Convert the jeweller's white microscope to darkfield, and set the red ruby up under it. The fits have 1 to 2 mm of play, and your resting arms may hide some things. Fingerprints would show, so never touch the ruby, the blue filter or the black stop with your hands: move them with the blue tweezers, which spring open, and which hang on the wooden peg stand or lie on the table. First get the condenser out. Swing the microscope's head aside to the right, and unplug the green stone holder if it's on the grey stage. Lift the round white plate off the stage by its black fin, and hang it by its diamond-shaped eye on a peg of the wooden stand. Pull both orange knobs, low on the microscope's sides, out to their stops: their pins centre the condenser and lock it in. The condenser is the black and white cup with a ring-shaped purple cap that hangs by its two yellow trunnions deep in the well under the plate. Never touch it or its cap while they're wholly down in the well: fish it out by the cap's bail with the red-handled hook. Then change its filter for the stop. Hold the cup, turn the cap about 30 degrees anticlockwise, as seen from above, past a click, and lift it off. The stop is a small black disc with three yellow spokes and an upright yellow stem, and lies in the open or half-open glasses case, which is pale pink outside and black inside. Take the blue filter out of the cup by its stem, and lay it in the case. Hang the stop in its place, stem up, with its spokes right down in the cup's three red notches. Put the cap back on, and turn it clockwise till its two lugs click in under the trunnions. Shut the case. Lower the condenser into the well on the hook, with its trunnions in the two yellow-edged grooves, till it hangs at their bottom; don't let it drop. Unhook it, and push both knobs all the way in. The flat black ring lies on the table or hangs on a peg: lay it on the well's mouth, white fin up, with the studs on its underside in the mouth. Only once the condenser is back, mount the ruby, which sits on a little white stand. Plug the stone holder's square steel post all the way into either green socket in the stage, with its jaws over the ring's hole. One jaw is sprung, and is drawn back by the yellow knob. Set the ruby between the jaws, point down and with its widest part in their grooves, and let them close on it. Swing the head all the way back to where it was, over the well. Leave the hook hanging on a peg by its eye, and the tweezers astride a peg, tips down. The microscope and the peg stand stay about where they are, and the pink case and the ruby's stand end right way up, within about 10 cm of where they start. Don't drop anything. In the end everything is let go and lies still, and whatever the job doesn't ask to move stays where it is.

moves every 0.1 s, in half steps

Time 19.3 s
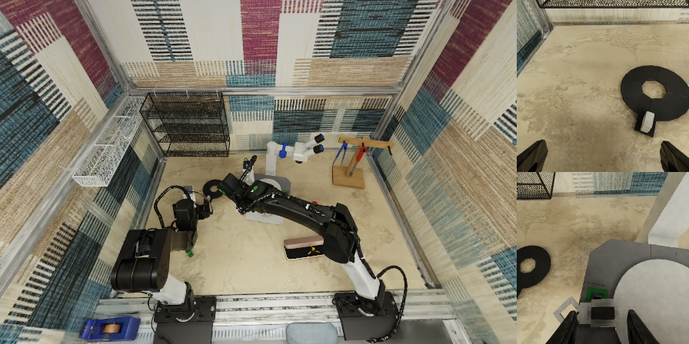C551 R491676376502566576600500497043 L429701376482546587598509515093

R498528514494496501500
R498530514494496501500
R496530511493494499500
R495524504494494501500
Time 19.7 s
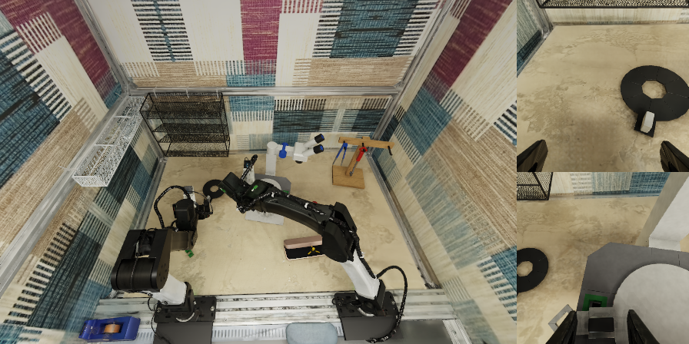C551 R491677378503565576600500496043 L429701376482546587598509515093

R494522501494494501491
R496520500494494501491
R496518500494494501482
R496520500494494501482
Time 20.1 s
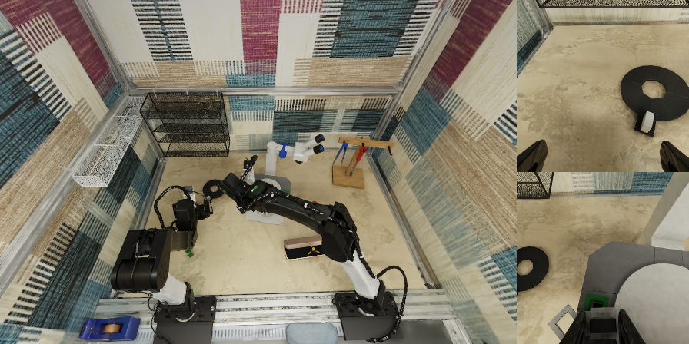C551 R491678378502566575600500497024 L429701376482546587598509515093

R497514499494496501482
R498508501496498500486
R500508500496498500491
R500508500496498500491
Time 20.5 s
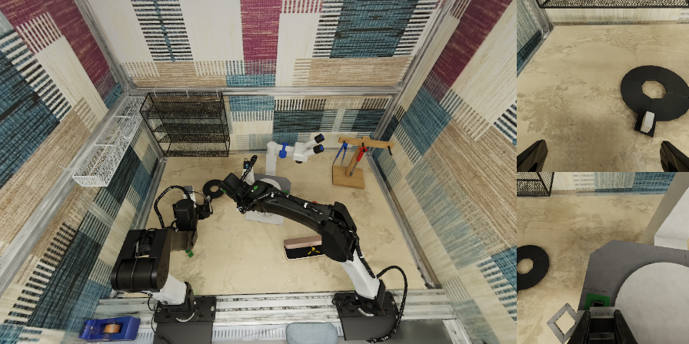C551 R491678378502566575600500498020 L429701376482546587598509515093

R500508500496498500491
R500508500
R500508500
R499508498
R500508500
R500508500
R500508500
R499508498
R500508500
R500508500
R500508500
R499508498
R500492500498498501490
R500476500500500500490
R504460500
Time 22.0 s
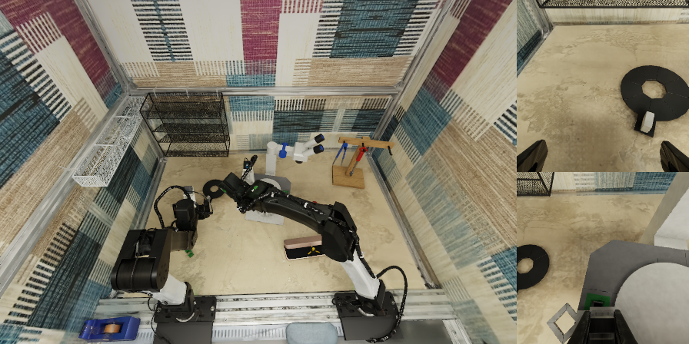C551 R491678378501567574600500498020 L429701376482546587598509515093

R510446497504504503490
R533438495512510507490
R554432492520518513490
R580424486528524520490
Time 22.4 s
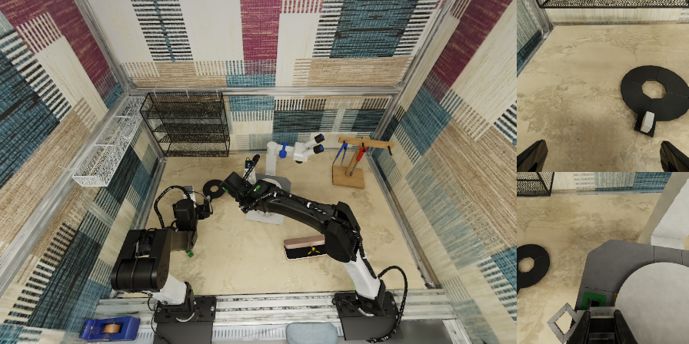C551 R492677377499566575600503498020 L429701376482546587598509515093

R601414484533532522490
R602422486530534516490
R587410500539536525490
R583404502544536532490
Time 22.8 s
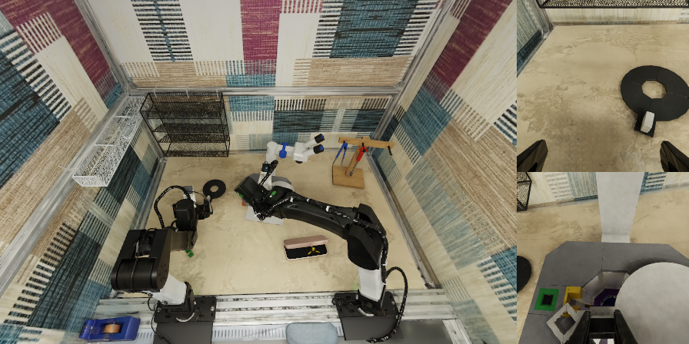C551 R507675373505562579599507488020 L429701376482546587598509515093

R581406498544534530490
R584400499546536531490
R587398500547536533490
R583408497544534530490
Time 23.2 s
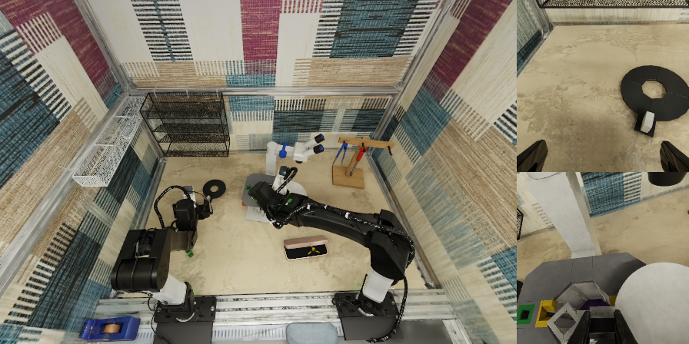C551 R518670371509552585596519478020 L429701376482546587598509515093

R589408496544536530490
R590408494546538531490
R585416492543536528490
R592418493544536530490
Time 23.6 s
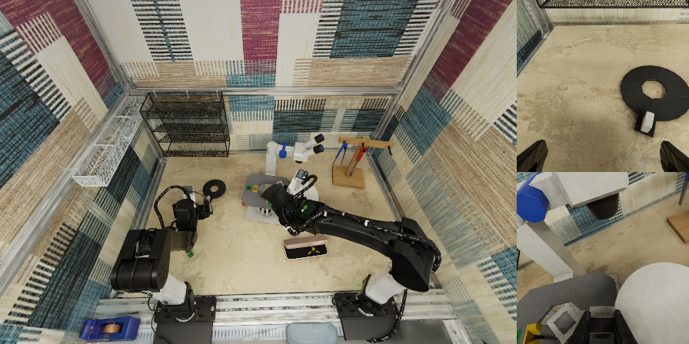C551 R530666370515543589590532470020 L429701376482546587598509515093

R598420495544538532490
R587426496540534527490
R588432502542536526490
R589440505543536528490
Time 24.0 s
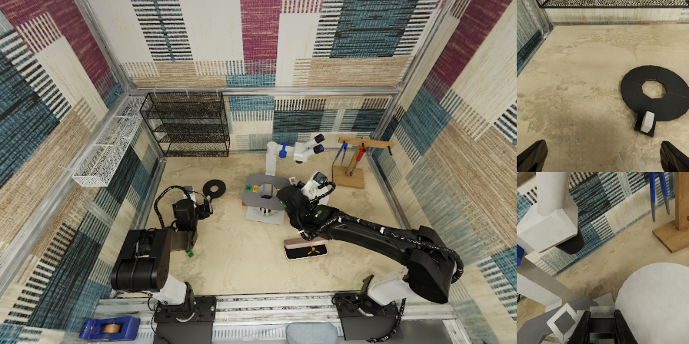C551 R542662370522533592582544464020 L429701376482546587598509515093

R585450505539534525490
R588450508540534527490
R588448511543534528490
R585450510539532525490
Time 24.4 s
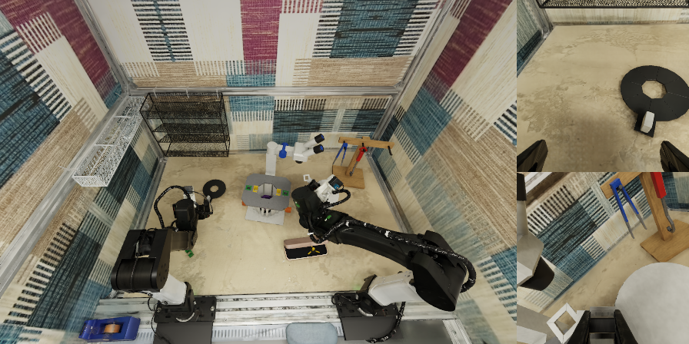C551 R555664372532525592573556460020 L429701376482546587598509515093

R588452511540532527490
R588450511543532528490
R581454507540530527490
R584454508542530526490
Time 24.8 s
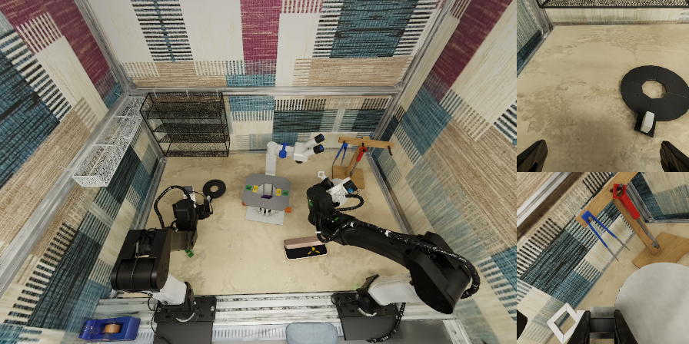C551 R567664375541517589562567458020 L429701376482546587598509515093

R584454508543530528490
R579458506539528525490
R578464509539528525490
R579472511539526525490
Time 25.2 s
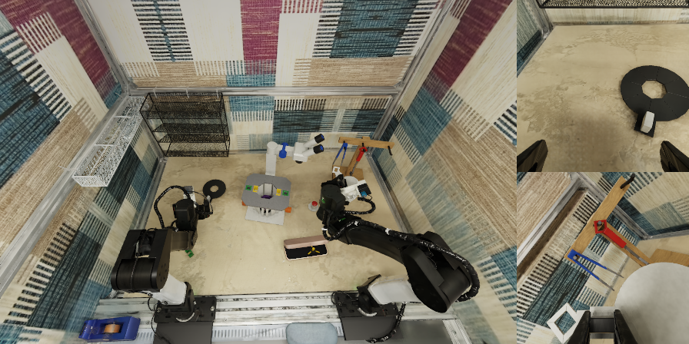C551 R581662378552509585550578461020 L429701376482546587598509515093

R571480510535524525490
R572482511537522526490
R571478514540522527490
R566480512537520526490
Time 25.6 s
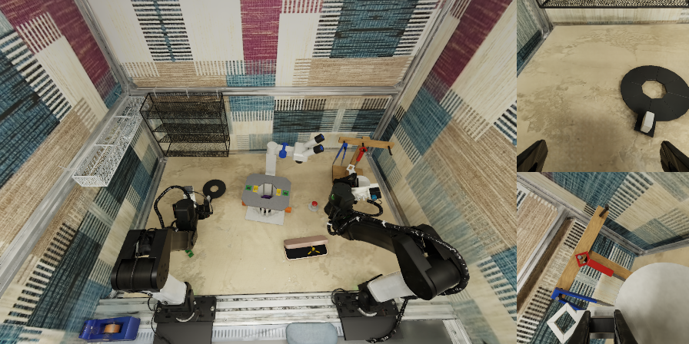C551 R594664380563505578537586464020 L429701376482546587598509515093

R568482511537520526490
R571480512540520527490
R564482513538520524490
R568480516538520524490
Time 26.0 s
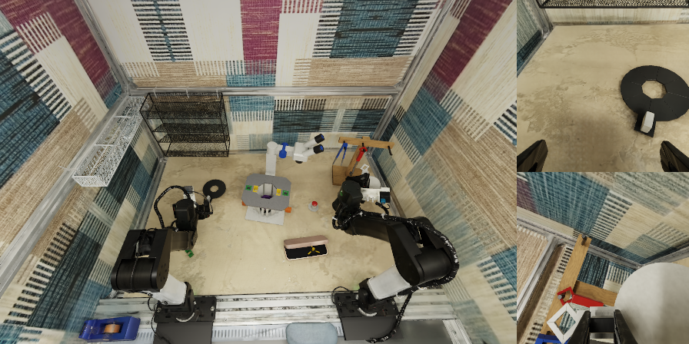C551 R607667381572503570525592470020 L429701376482546587598509515093

R568474520544520525490
R563466520543520524490
R566466521544520523490
R564468522544520523490
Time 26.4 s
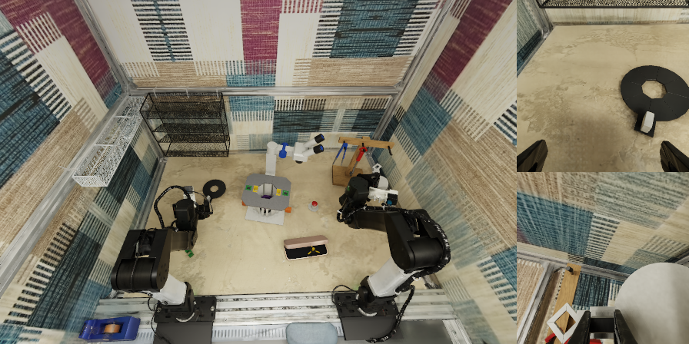C551 R619668384579503561513597479020 L429701376482546587598509515093

R554468520541518520490
R547468519537516517490
R537468517534512515490
R536470518531512514490
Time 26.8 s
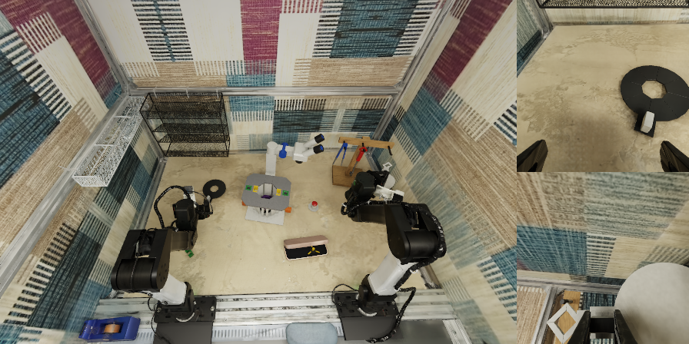C551 R627668386584502554504599489020 L429701376482546587598509515093

R529472519525510510490
R519474524521506507490
R511476523517504507490
R507476519513504505490
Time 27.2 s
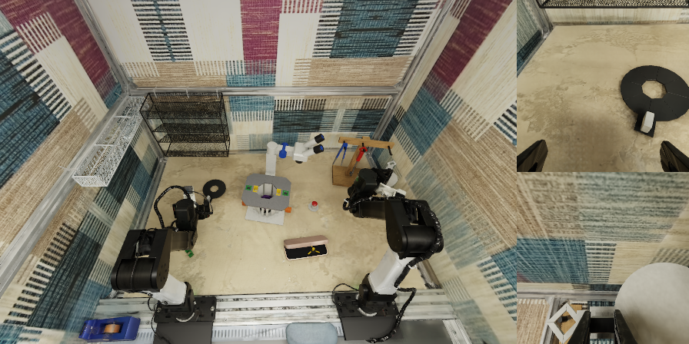C551 R631668388586502552501600495020 L429701376482546587598509515093

R504474518512502503490
R503476521512502501490
R502476523510502502490
R502472523512502501490
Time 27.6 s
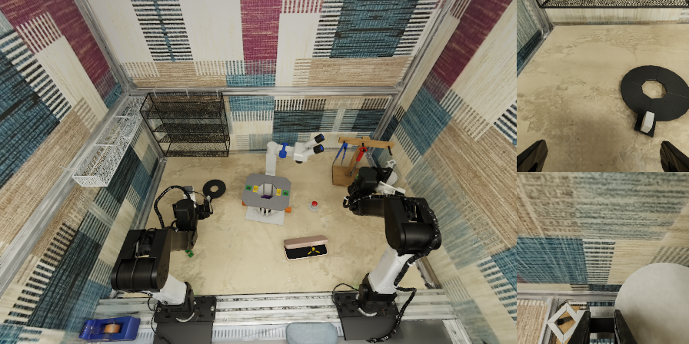C551 R632669390586502551500600495020 L429701376482546587598509515093

R500470518512502501490
R502472513512502501490
R500474509510502502490
R500472509512502501490
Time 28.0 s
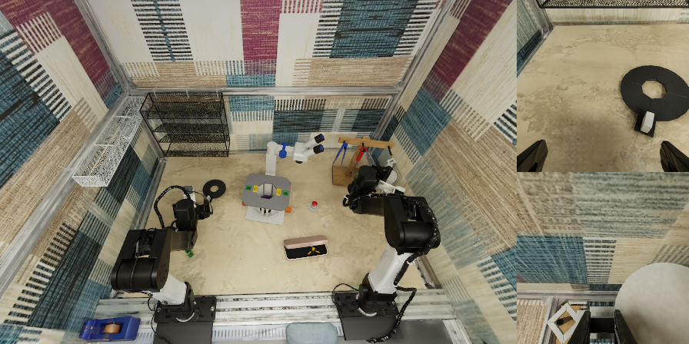C551 R632669391586502552500600495020 L429701376482546587598509515093

R499472507512502501490
R499472507512502501490
R500476504510502502490
R499484503507502501490
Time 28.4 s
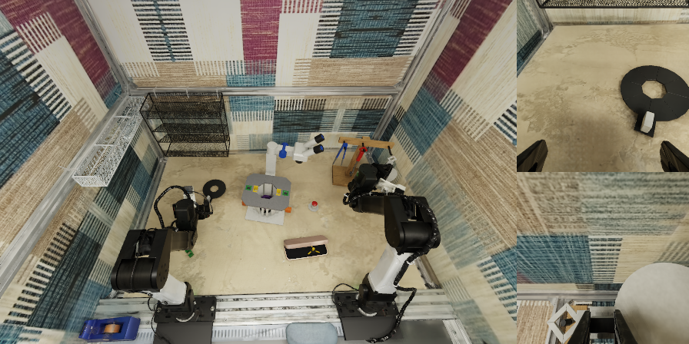C551 R632666393586501552500600499020 L429701376482546587598509515093

R500490500
R499494498
R499496498
R498496496
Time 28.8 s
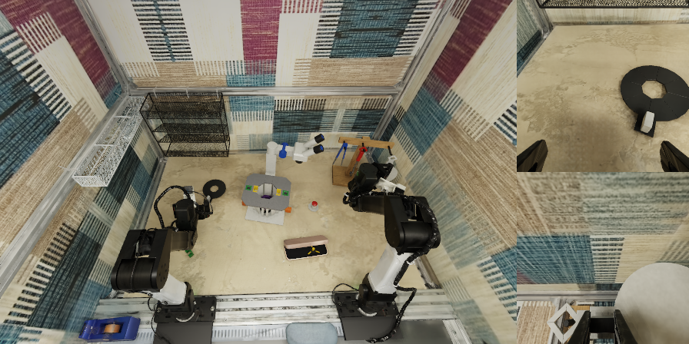C551 R632666393586501551500600500020 L429701376482546587598509515093

R501496497
R501496497
R501496497
hold
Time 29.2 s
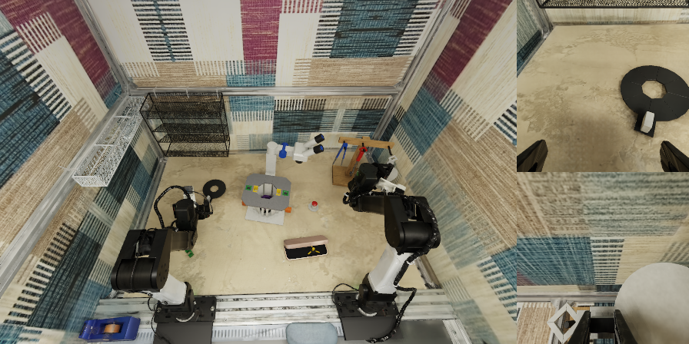C551 R632666392586501551500600500020 L429701376482546587598509515093

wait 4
R498498501
R497498504
R497498504
R495496504
R495498504
R494498505
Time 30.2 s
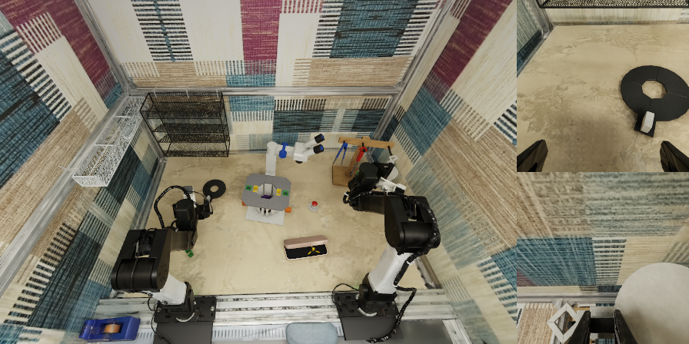C551 R632665393587500550500600501020 L429701376482546587598509515093

R494500505
R494502505
R495504504
R495506504
R495506504
R495506504
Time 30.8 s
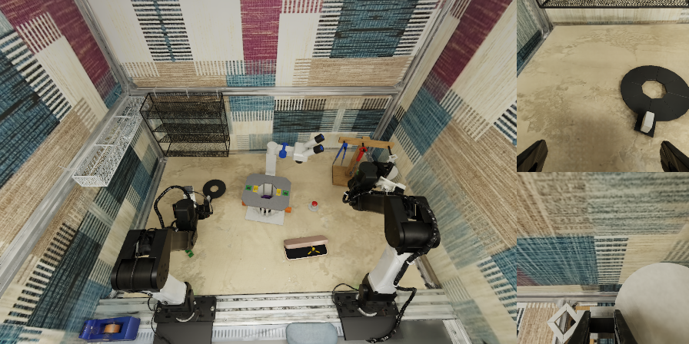C551 R632664393586500550500600501020 L429701376482546587598509515093

R496506502
R498506501
R500506500
R501504502
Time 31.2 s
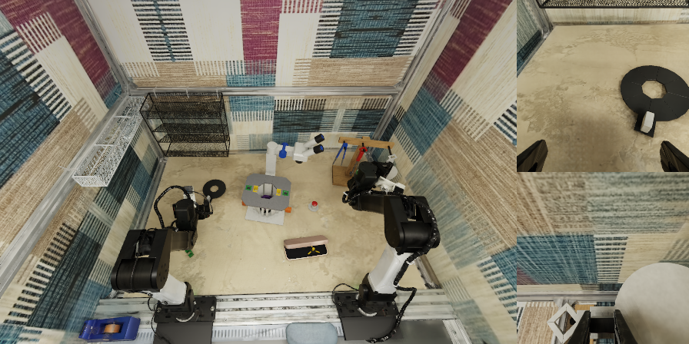C551 R631664393586500551500600501020 L429701376482546587598509515093

R500504500
R500504500
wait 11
R500502504
R502502508
R502502513
R503498514
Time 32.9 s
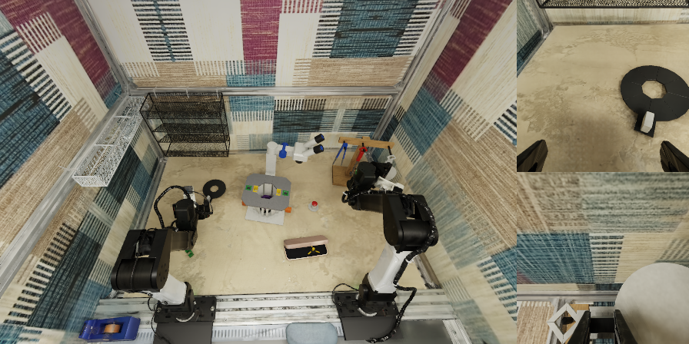C551 R631666394586501551500600499020 L429701376482546587598509515093

R503494516
R503496516
R504498518
R506500517
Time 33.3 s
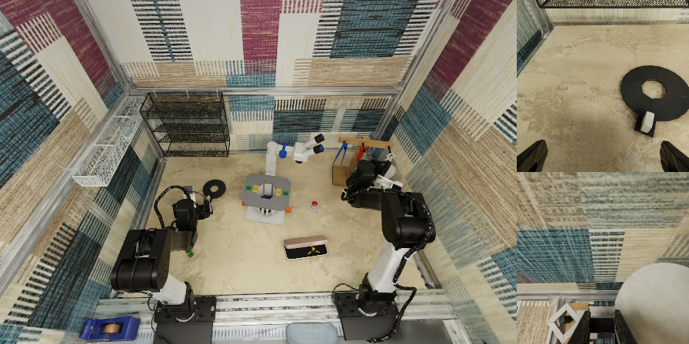C551 R632666397586500550500600500020 L429701376482546587598509515093

R507500519
R508502521
R504500518
R503500516
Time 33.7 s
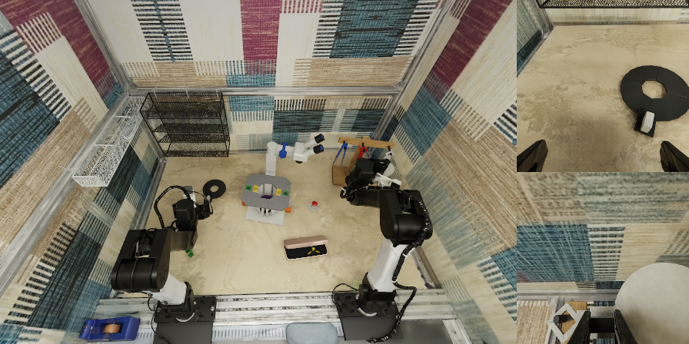C551 R632666399587500550500600500020 L429701376482546587598509515093

R504500518
R505500515
R504502513
R505506511
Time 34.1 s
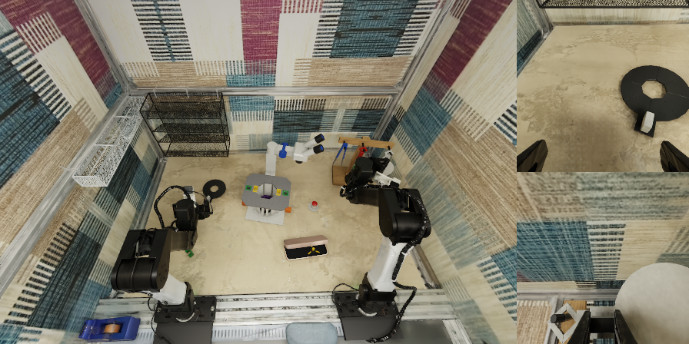C551 R632666401587500550500600501020 L429701376482546587598509515093

R504506509
R505506506
R504506505
R504506505
R504506505
R504506505
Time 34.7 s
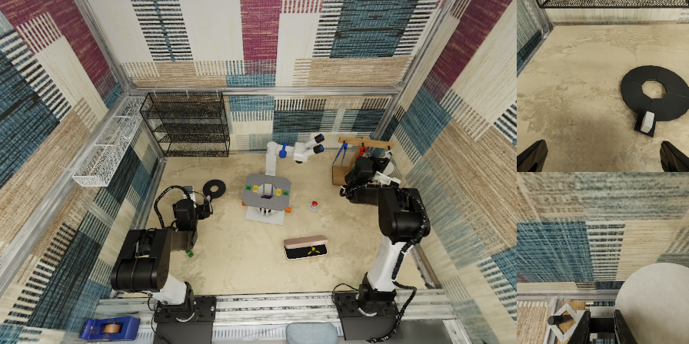C551 R632667401587500550500600501020 L429701376482546587598509515093

R503504505
R500502504
R498500505
R498500505
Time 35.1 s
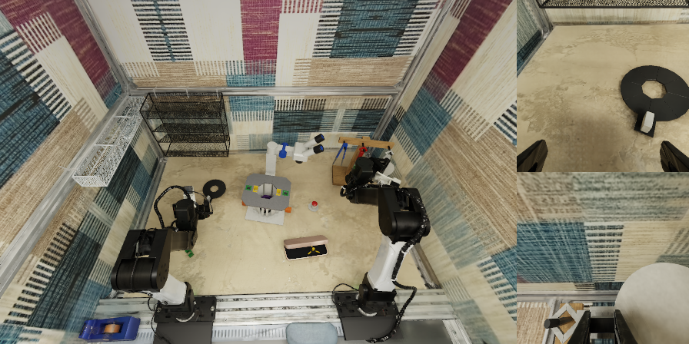C551 R633667401587500550500600500020 L429701376482546587598509515093

R497500504
hold
hold
hold
R500500500500500500519
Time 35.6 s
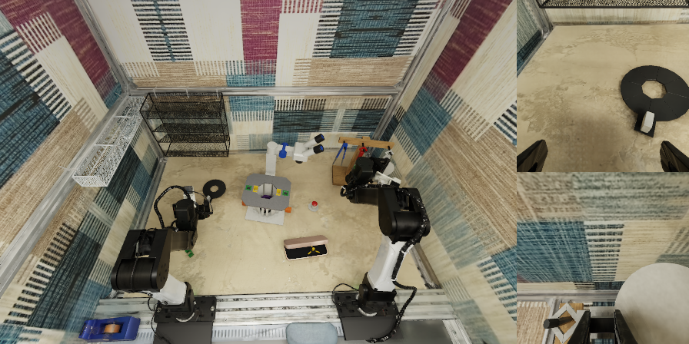C551 R633667402587500550500600500022 L429701376482546587598509515093

R502500499500500500519
R503500496500502500515
R503500496
R502500495
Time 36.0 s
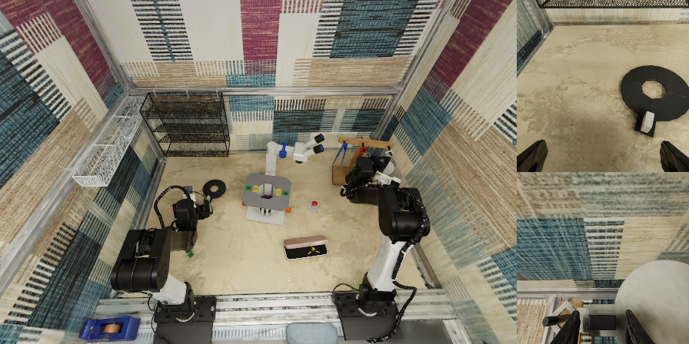C551 R632667402586500551500600500038 L429701376482546587598509515093

R502500495
R504500494
R504500494
R504500494
R502500495
R503500496
R503500496
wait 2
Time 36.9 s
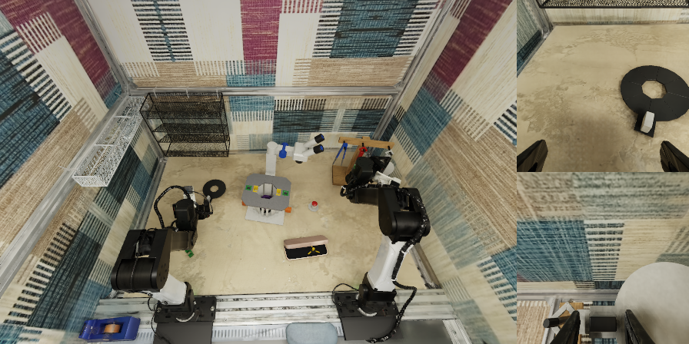C551 R633667402586500550500600500038 L429701376482546587598509515093

hold
hold
R485500492 L523516489499504498500
R470500484 L546532475498508496500
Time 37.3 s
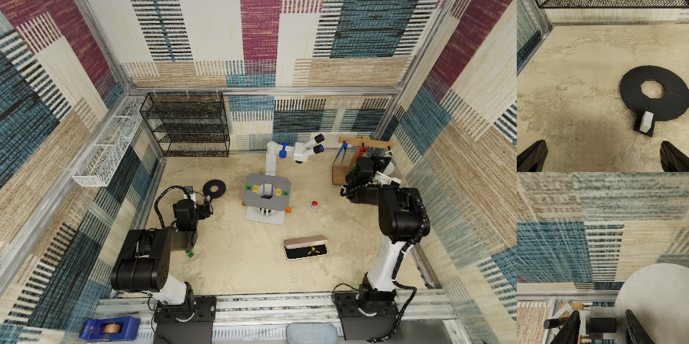C551 R632667401587500550500600500038 L431701375484546587599508514093

R465500479 L552540470496510497500
R454500469497498499500 L559542471496510495500
R452494461499498498500 L564530480497510495500
R451486459496494493500 L578516491499512494500
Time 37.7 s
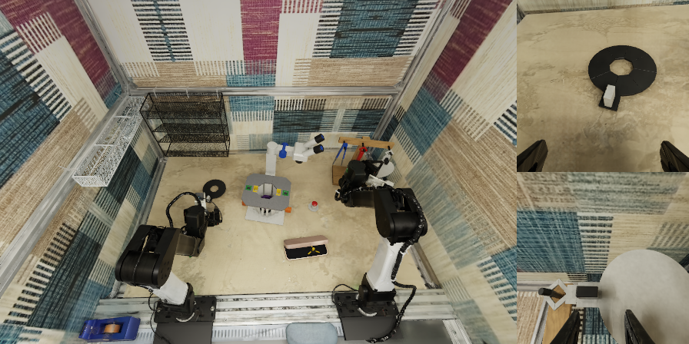C551 R625671399586502551501600495038 L443707371493549587600507504093

R452478461497490490500 L581508496496514493500
R462476467497490490500 L565502502495510494500
R464478471492488488507 L564498509493510495500
R462478472489486486507 L571496514491510495500
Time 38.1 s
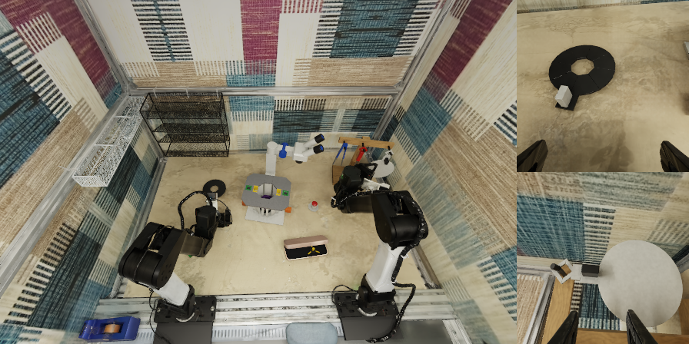C551 R618671395583501556506599488043 L456707372502550586600504495093

R457480472485482483500 L579498512491512495500
R454482474484480481505 L582504509488514495500
R451484477484478481505 L579510506485514496500
R450484480484476481500 L579512506483514497500
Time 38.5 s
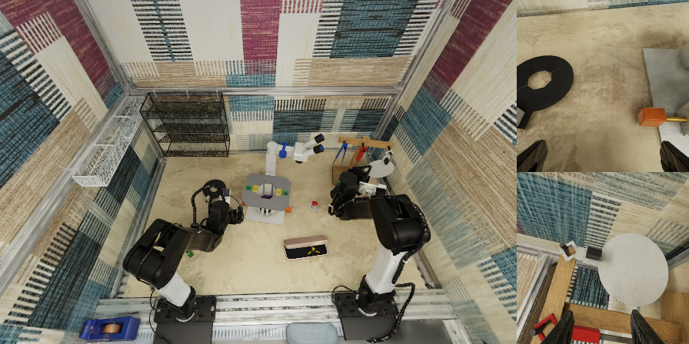C551 R612672392578501562517596478048 L470705374513552585599501484093

R442484477481472478500 L553512503487510500500
R436486473475468476500 L524516499489504501500
R431488472473466476508 L502520495490500503500
R429492472470464475508 L500518496492498502500
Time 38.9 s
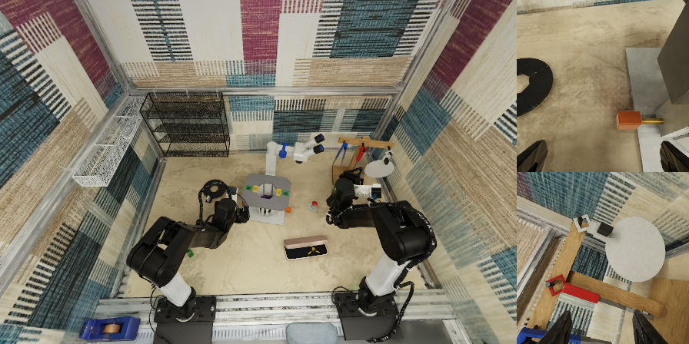C551 R602671388569502572531590468054 L475705374516554583598501481093

R431502472466466472508 L499512498494498501500
R431514469464466471505 L499510498
R433522468461466470507 L498508501
R434526465461466470505
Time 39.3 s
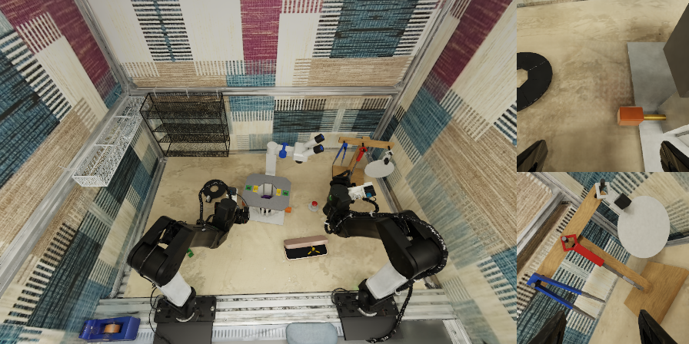C551 R591672384557507582548578460063 L475706374515556581598500481093

R438526464461466470507
R437530462461466470505
R439532461461466470506
R439536461461466470500
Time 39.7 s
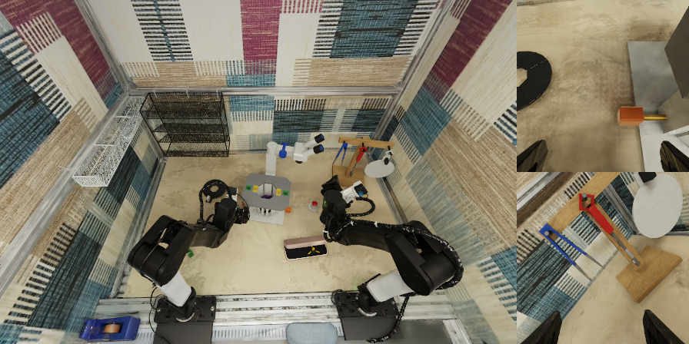C551 R580675380545515588566562457070 L475707374515556581598500482093

R440538460459466471507
R441540457459466471505
R442546455459466471507
R444550454459468471500
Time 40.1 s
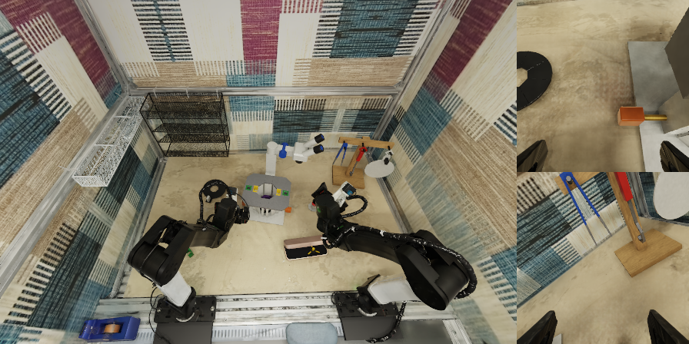C551 R570680374533526591581542459078 L475707374515556581598500482093

R445560451459468471506
R446564448460468473500
R463542465474478484500
R465542464475480485505
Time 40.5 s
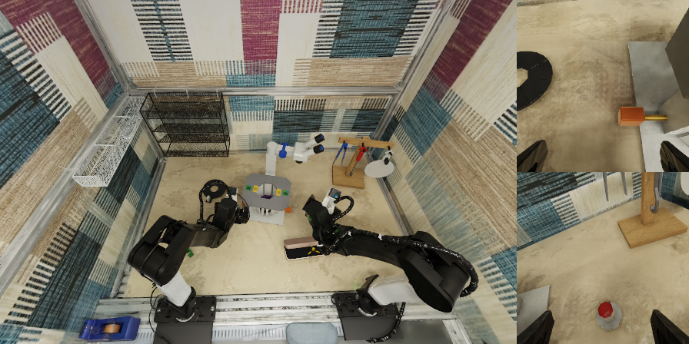C551 R563689368524539589591523465083 L475707374515556581598500482093

R462548463474478484505
R465540468479480488500
R462546467478480486500
R461548466475480485500
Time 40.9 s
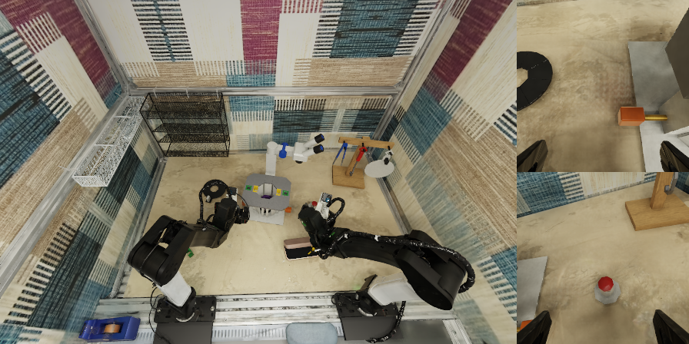C551 R557695363520548586596510473086 L475707374515556581598500482093

R451550468475480485506
R452546474479482488506
R453538490486490494500
R451530500490494498500
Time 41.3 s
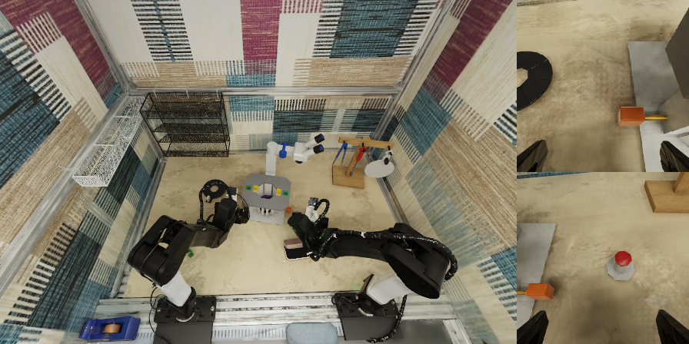C551 R550702360516555582598499481092 L475707374515556581598500482093

R463518502
R467510505498502505500
R471508505499502507500
R468510507501502506500
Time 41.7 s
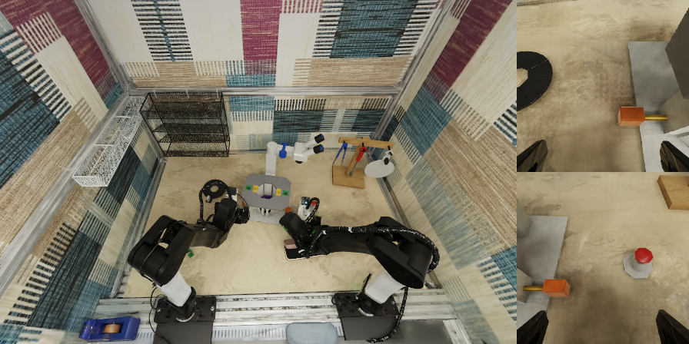C551 R544705361515556581599497483092 L475707374515556581598500482093

R479508503501504506500
R483506502501504506500
R486502503504504507500
R484502503503504505500
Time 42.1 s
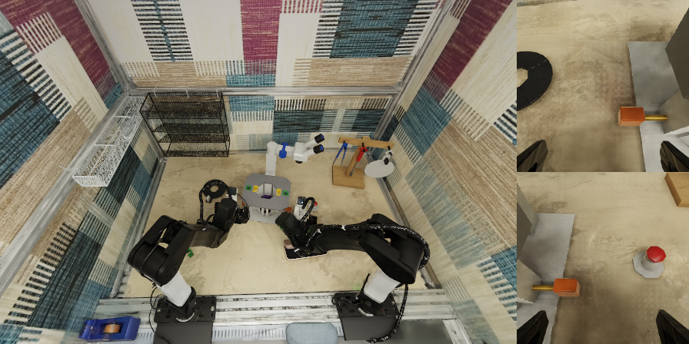C551 R541706362515557581599498484092 L475707374515556581598500482093

R484504503503504505500
R483502506503506505500
R485502505503506505500
R492500502503506505500
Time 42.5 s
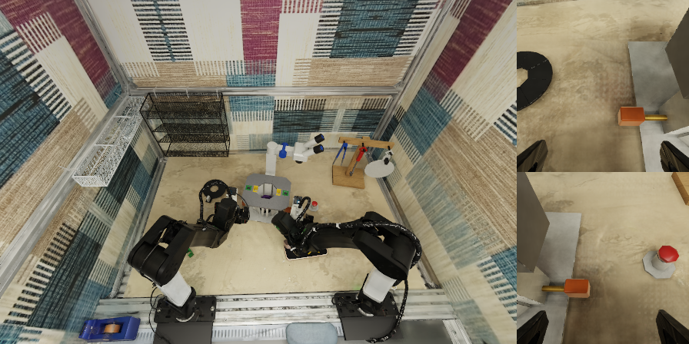C551 R538707363514557581599498484092 L475707374515556581598500482093

R499498498503504505500
R503498496504504503500
R505498496504504503500
R503498496504504503500
R505498497504504503500
R505498497504504503500
